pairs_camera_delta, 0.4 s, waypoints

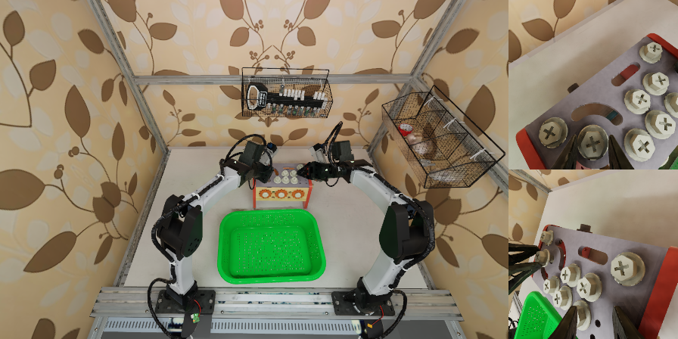R 199 17 883, -68 10 73, 73 16 66, 34. L 58 2 887, 49 1 87, 75 50 -42, 30. Camera 875, -1 -63 -77

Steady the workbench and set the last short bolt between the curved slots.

R: position x=+5 y=+27 z=+11 rotation rx=-5.2 ry=+2.2 rz=-0.5 | L: position x=+2 y=+6 z=+7 rotation rx=+0.0 ry=+0.3 rz=-0.2 grip=-30
